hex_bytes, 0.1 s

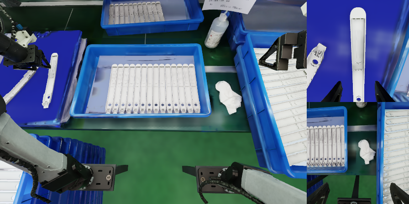R 298 256 209, -1 89 45, 100 3 -2, 93. L -442 436 338, 0 98 19, 99 -3 13, 52. Camera 588, -1 92 39, 100 1 0

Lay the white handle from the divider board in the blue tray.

8008008008008008000007FE7FD859803808801720
